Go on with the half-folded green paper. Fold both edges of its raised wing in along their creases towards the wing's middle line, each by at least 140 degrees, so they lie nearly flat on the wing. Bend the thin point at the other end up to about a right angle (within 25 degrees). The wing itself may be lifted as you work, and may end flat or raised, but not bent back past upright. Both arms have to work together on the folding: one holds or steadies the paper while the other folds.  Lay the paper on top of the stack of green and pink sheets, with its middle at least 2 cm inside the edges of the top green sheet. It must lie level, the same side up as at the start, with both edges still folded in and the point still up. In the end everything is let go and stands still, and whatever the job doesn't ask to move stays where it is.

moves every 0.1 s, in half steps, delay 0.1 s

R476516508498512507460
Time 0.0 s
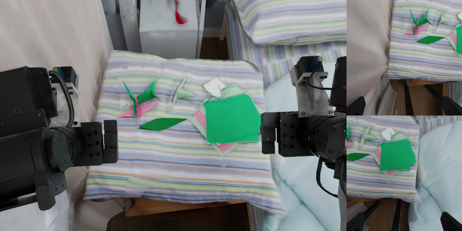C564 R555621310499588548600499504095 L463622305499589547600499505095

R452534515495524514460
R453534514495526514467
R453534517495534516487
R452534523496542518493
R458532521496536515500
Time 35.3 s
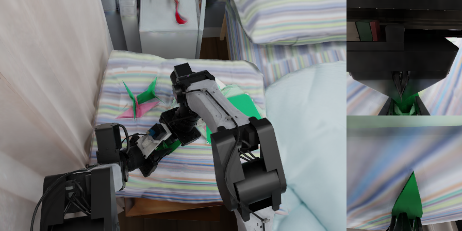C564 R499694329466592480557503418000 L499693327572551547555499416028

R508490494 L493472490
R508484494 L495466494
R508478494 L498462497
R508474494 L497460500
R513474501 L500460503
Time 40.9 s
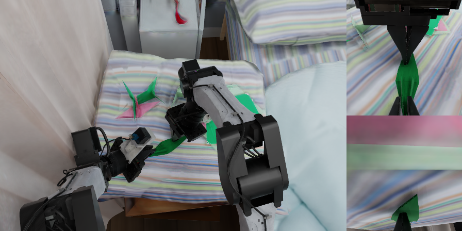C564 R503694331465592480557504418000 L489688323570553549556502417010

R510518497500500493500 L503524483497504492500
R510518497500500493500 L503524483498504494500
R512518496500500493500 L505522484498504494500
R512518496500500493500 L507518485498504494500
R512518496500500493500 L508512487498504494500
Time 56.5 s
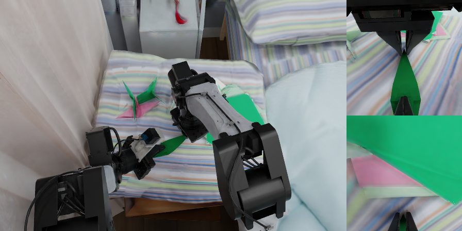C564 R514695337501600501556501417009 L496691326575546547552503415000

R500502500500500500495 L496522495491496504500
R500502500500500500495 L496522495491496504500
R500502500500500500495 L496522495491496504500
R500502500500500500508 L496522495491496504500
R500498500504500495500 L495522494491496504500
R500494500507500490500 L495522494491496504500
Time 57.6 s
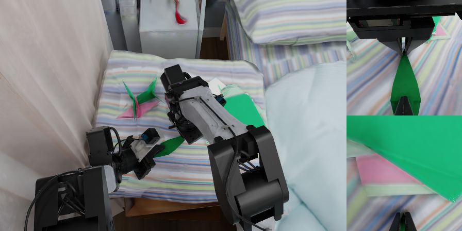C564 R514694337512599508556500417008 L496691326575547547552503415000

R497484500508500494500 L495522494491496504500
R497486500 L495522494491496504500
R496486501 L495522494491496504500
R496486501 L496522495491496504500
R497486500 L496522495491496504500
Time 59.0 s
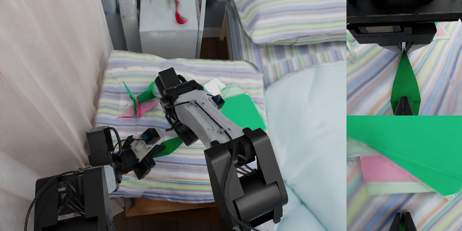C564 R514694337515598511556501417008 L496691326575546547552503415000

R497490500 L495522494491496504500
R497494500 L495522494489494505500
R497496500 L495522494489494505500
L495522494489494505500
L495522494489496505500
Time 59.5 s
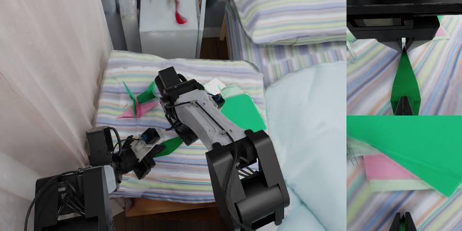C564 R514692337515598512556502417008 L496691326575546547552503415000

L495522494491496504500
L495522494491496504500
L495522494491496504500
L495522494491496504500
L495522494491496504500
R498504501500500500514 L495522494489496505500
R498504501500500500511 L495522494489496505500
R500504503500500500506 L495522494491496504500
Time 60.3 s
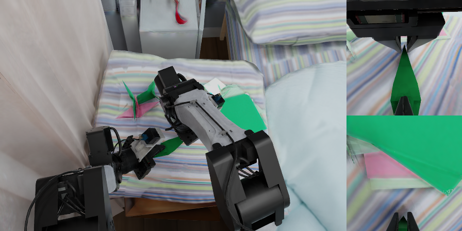C564 R514692336514598511556501417016 L496692326575547547552502415000

R504504505 L495522494491496504500
R506504505 L495522494491494504500
R505506504 L495522494491496504500
R514508509493502508500 L495522494491496504500
R519508513489500515500 L495522494489496505500
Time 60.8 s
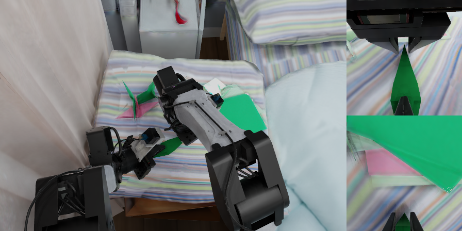C564 R513692336514598511556502417019 L496692326575546547552502415000

R517508513487500517500 L495522494491496504500
R518518504483498517500 L495522494491496504500
R510526497479494518500 L495522494491496504500
R508532494475494520500 L495522494491496504500
R507536492474494522500 L495522494491496504500
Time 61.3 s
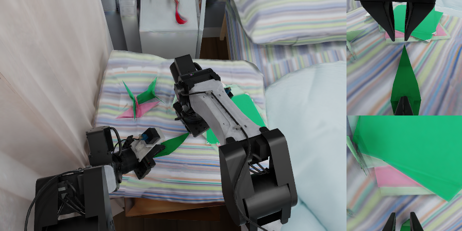C564 R516689340502600508554506416019 L496692326575546547552503415000

R510538490473494524500 L495522494491496504500
R507534490475494520500 L495522494491496504500
R501532487481494514500 L495522494491496504500
R497528485486494508500 L495522494489496505500
R497526485488496504500 L495522494491496504500
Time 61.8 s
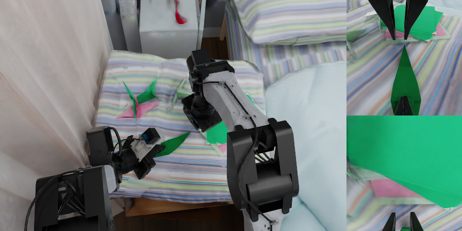C564 R519691342490600499554505416019 L496692326575546547552503415000

R498526487490496503500 L495522494491496504500
R499526488491496501500 L495522494491494504500
R500526490491496501500 L495522494489496505500
R500524490493498500500 L495522494491496504500
R501518492493498500500 L495522494491496504500
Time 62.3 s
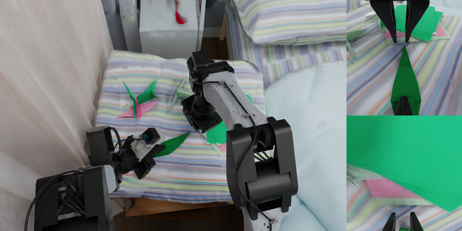C564 R518693341489599497556503417019 L496692326575546547552503415000

R501508494 L495522494491496504500
R502502496 L495522494489496505500
L495522494491496504500
L495522494489496505500
L495522494489496505500
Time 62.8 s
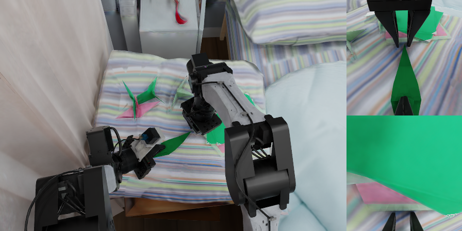C564 R518694339489599494556501417019 L496692326575546547552503415000

L495522494489496505500
R498498501502502499480 L495522494491496504500
R500498503502500499480 L495522494491496504500
R500498503502502499494 L495522494491496504500
L494522492489496505500
L495522494489496505500
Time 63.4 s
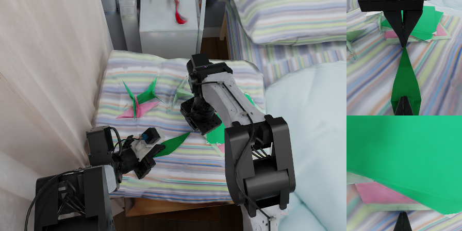C564 R518694339489599494556501417000 L496692326575547547552503415000

L494522492491496504500
R497498500 L494522492491496504500
R493498498 L494522492491496504500
R492498496 L495522494489496505500
R490498493 L495522494489496505500
R487498492 L494522492491496504500
R486498488 L495522494491496504500
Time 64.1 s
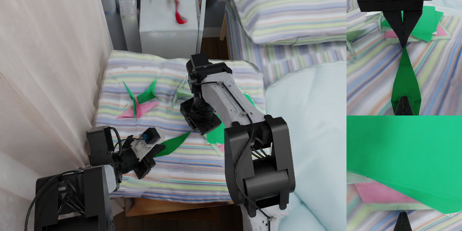C564 R518694339489599494555501417000 L496692326575547547552503415000

R489492488 L494522492489496505500
R489488488498498501500 L494522492489496505500
R489482488 L494522492491496504500
R488478487 L494522492491496504500
R488474487498498504500 L494522492489496505500
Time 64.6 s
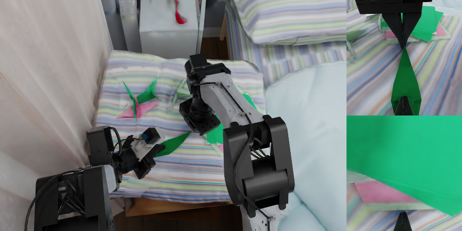C564 R517694339490599494555501417000 L496692326575546547552503415000

R485472486496498505500 L494522492489496505500
R484468485496498508500 L494522492491496504500
R482466486494498509500 L495522494491496504500
R482468486495498511500 L495522494491496504500
R485468486495498511500 L495522494491496504500
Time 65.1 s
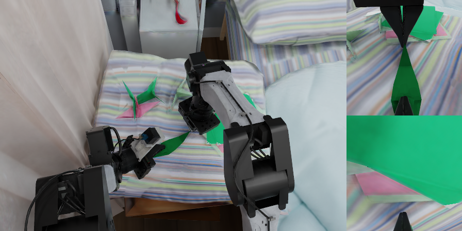C564 R516692339487599492555500417000 L496692326575546547552503415000

R486470488495498511500 L494522492489496505500
R486468488495498511500 L494522492489496505500
R486468491495498511500 L494522492491496504500
R486472488495498511500 L496522491489496505500
R486474488495496511500 L496522491489496505500
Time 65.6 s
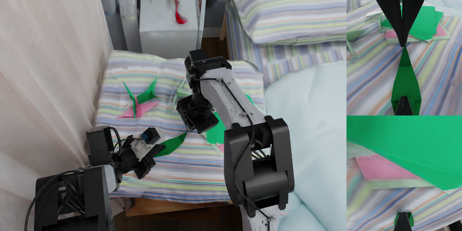C564 R514689337482598488555500416000 L496692326575546547552503415000

R485478486495496511500 L494522492489496505500
R485480486495496511500 L494522492491496504500
R483484487497496510500 L494522492489496505500
R483488487497498510500 L497522492489496505500
R483490487497498510500 L497522492491496504500
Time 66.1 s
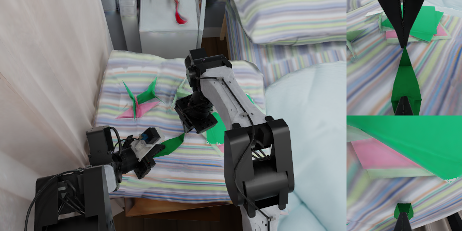C564 R512688336478596485555500416000 L496692326575546547552503415000

R487490489498498507500 L494522492491496504500
R490490490498498507500 L496522491489496505500
R493492490 L496522491489496505500
R495492489 L496522491491496504500
R496492491 L496522491491496504500
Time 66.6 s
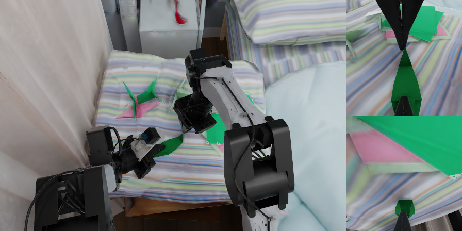C564 R511687335475596485555501416000 L496692326575546547552503415000

R496492491 L496522491489496505500
R499494491 L496522491489496505500
R500494493 L496522491491496504500
R498494494 L496522491491496504500
R499494496 L496522491491496504500
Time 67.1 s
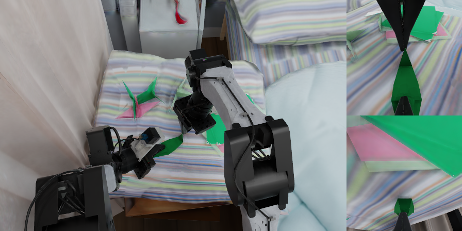C564 R510687335474595484555501416000 L496692326575546547552503415000

R500494497 L496522491491496504500
R500494497 L496522491489496505500
R502496499 L496522491489496505500
L496522491489496505500
L496522491488496504500
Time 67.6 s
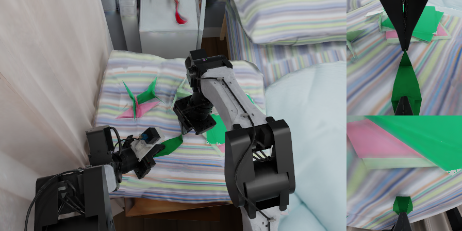C564 R510687334473595483555501417000 L496692326575546547552503415000

L496522491488496504500
L496522491491496504500
R502500503502500496540 L497516492489496505500
R504502505504500495540 L496510495488496504500
R504502505505500494539 L498504497490496503500
R504502505505500494515 L499498498491496504500
R503502508504500495508 L498494501492496506500
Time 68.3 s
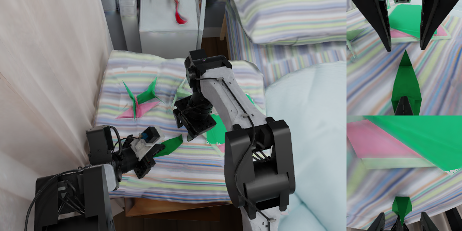C564 R510687334475595483556500417049 L496692326575547547552502415000

R501502509 L500488503494496505500
R491502501507502492500 L500482503494496502500
R481502494511502487500 L499478506
R472502488514502485500 L476464490495498506500
R471500491515504484500 L455450476493498510500
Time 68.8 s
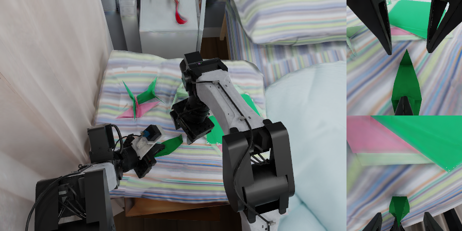C564 R509687331479597485557499418053 L496691326573551546554499416000

R481502501515506487500 L454448471495500511500
R486506505514508485500 L445440468498502511500
R485508503514508485500 L447442462498506514500
R487506502512508486500 L454446464498506511500
R483504500513508488500 L453442463500506510500
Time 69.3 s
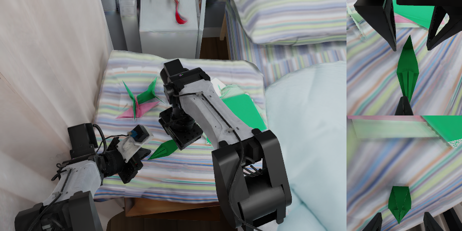C564 R504687328488599490559499419053 L485686320566561543556497417000

R485502503513508488500 L456444460500508510500
R487502502513508488500 L456444463500506510500
R492504506510508490500 L474452474503506508500
R493504508510508490500 L481456477504506505500
R496504508510508493500 L481458481504506505500
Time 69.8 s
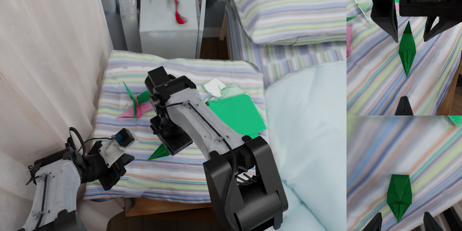C564 R500687325494600495558499419053 L477681313562568539556497417000

R495504506510506493500 L476456488506504505500
R495502506508506494500 L477454492509502506500
R494500509508506494500 L484458495510502503500
R496502508508506494500 L486458495510502503500
R496502508508506494500 L486460498510502503500
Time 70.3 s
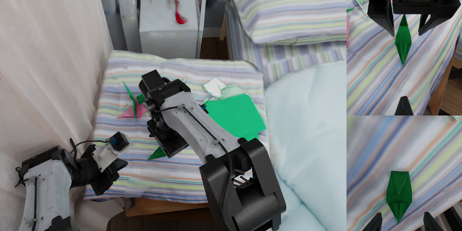C564 R499687324497600497558499418053 L473678309560571536555496416000

R496502508508506494500 L484458499510502503500
R496500508508506494500 L486458501510502503500
R499500508508504497500 L490462503511502502500
R500500510506504498500 L495466506511500502500
R503502510506504498500 L498468507512500499500
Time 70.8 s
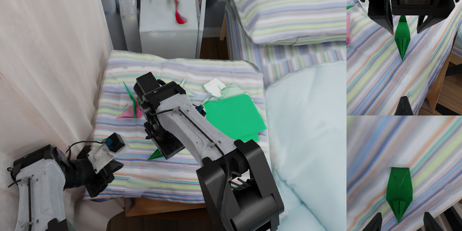C564 R498687324499600498558499418053 L470677307559573534554495416000

R501502512506504498500 L497466510512500499500
R501502512506504498500 L497468510512500499500
R503502510504504499500 L498468511513500501500
R502502506 L498470511512500499500
L501478509509500499500
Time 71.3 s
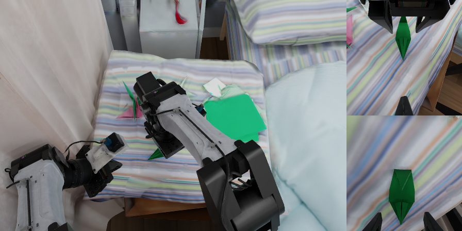C564 R498687325499600501556501417053 L470674308558573536554499416000

L502488506506500495500
L504496502
L504498502
L504500499
hold
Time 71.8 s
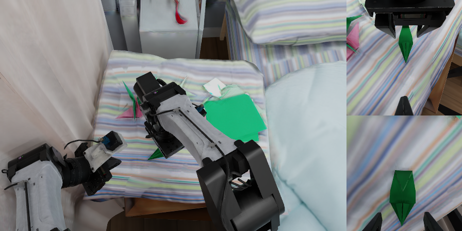C564 R498688325499600501556501417053 L470673309559571538554500416000

hold
hold
L502504499
L502504499
hold
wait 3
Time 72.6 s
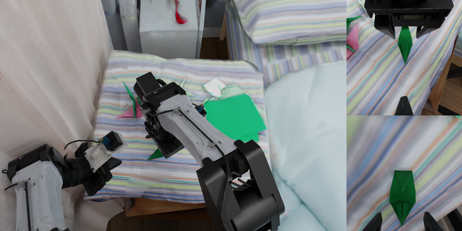C564 R498688325499600501556501417053 L470673309559571538554500416000

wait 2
R496510498
R495520496499502498500
R493526498
R490528500
R490528500500502500500
R492530499
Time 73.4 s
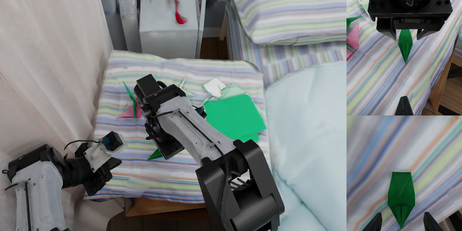C564 R498689325499600501555501417053 L470673309559571538554500416000

R493530500
R493528500
R493530500
R495534496
R496536495
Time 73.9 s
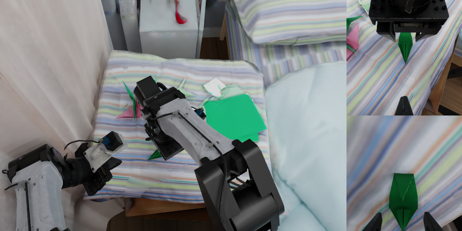C564 R497691325499600503555503416053 L470673309559571538554500416000

R496534495495500496500
R495530496
R495528496495500496500
R495528496493500498500
R495528496493500498500
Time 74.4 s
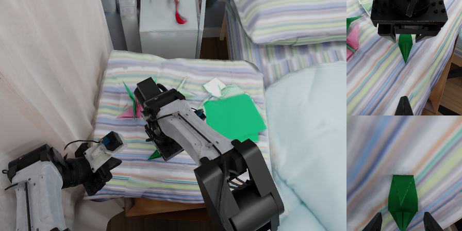C564 R497692325499600503554503416053 L470673309559571538554500416000

R496524498
R496512501
R494504502
R494504502
R496504501
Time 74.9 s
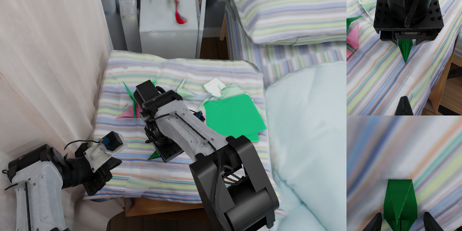C564 R497695325500600500554500416053 L470673309559571538554500416000

hold
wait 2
R500502500500500500495
R500502500500500500495
R499502498500500500495
R500502500500500500495
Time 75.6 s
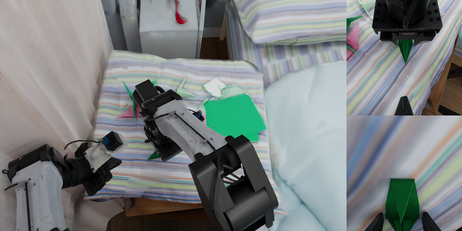C564 R497695325500600501554501416048 L470673309559571538554500416000

R500502500500500500495
R500502500500500500495
R500502500500500500495
R502502499500500500495
R502502499500500500495
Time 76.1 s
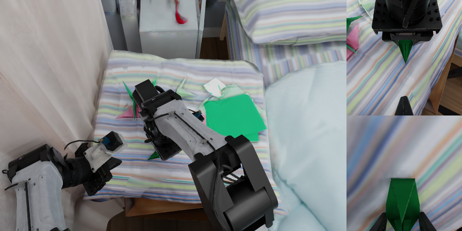C564 R497695325500600501554501416040 L470673309559571538554500416000

R502502499500500500495
R502502499500500500495
R500502497500500500495
R500502497500500500508
hold
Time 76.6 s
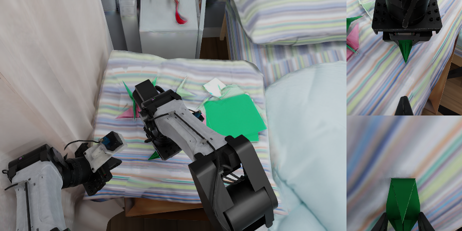C564 R497695325500600501554501416038 L470673309559571538554500416000

R502502496
R502502496
R502502496
R502502496
R502502496
R502502496
R502502496
R502494496
R502486496
R502478496
R502470499
R502462499
R502454499
R500448500
R501444502
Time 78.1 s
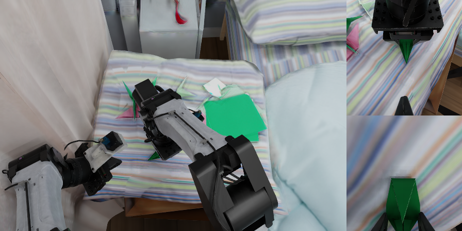C564 R497693325500600499555499416038 L470673309559571538554500416000

R501448502
R501454502
R501458502
R501460502
R501460502
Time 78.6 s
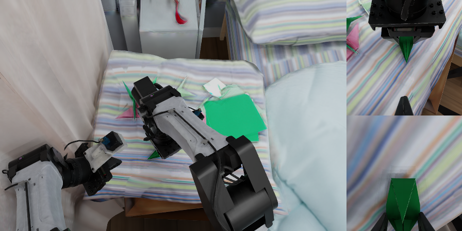C564 R497692324501600499555498416038 L470673309559571538554500416000

R500460503
R500464503
R500468503
R500478503
R501490502
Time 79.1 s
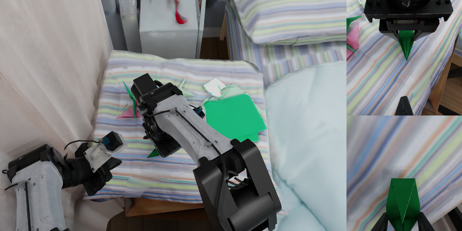C564 R497687325500600500555501416038 L470673309559571538554500416000

hold
R501504502
R501504502
R501504502
R501504502
R501504502
R501504502
R501504502
R500504500
R500504500
R500504500
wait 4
R519498509500502500500
R537492517500504500500
R559488526500506500500
R574484533500508500500
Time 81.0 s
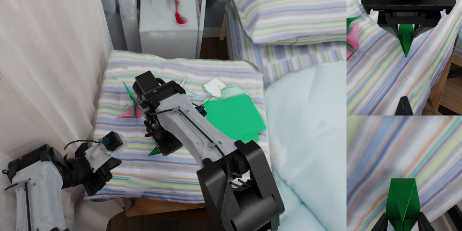C564 R499687326500600501553501415038 L470673309559571538554500416000

R581484533500506500500
R581484533500504500500
R567486528
R568486529500500500500
R571490530500500500500
